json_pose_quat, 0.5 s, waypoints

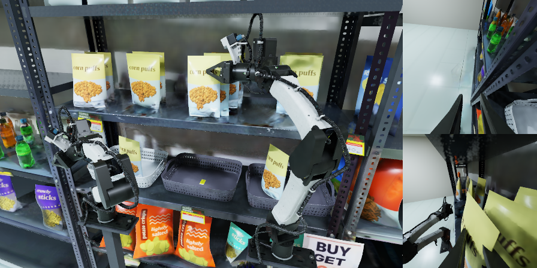R 215 -31 539, 26 97 -4, 96 -26 -6, 21. L 63 543 198, -1 89 -45, 100 5 8, 30. Camera -597 -207 675, 89 23 -40, 25 -97 0
{"right": {"position": [0.215, -0.031, 0.539], "rotation": [0.439, -0.585, -0.421, -0.536], "gripper": 0.021}, "left": {"position": [0.063, 0.543, 0.198], "rotation": [0.355, -0.570, -0.633, -0.385], "gripper": 0.030}}

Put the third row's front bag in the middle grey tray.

{"right": {"position": [0.206, -0.037, 0.555], "rotation": [0.436, -0.564, -0.424, -0.558], "gripper": 0.000}, "left": {"position": [0.062, 0.543, 0.198], "rotation": [0.357, -0.569, -0.634, -0.383]}}
